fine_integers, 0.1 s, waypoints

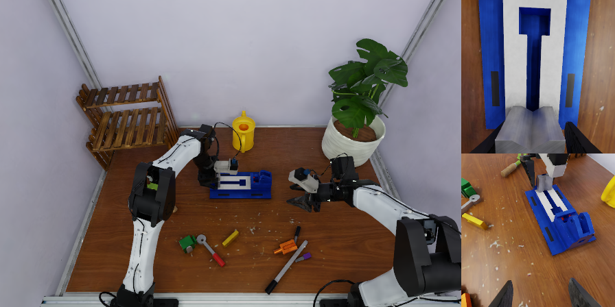R 323 -150 124, 26 78 -57, 95 -31 0, 56. L 429 114 44, -4 -29 -96, -100 0 4, 56. Camera -108 43 882, 63 1 -78, 0 -100 -1
32262,-14998,12352,-19308,-13923,-10108,5596,42906,11370,4397,20550,-20383,2652,5638

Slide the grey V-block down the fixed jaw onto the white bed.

31640,-13414,11674,-19055,-14293,-9850,5598,43273,10847,5666,20358,-20442,3240,5621
